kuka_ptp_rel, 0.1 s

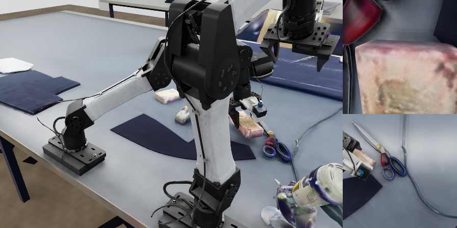R joints -14 76 99 -83 -5 -10, 277 -282 326, 49 -3 -87, -4 -100 1, 95. L joints -39 156 151 -76 9 87, 410 -138 48, 4 -23 -97, -79 59 -17, 61. Camera -377 -412 535, 70 52 -50, 59 -80 0

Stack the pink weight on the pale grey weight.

L: PTP_REL {A1 -0.02, A2 -1.44, A3 0.31, A4 0.87, A5 0.25, A6 0.00}
L: GRIP(20.5)
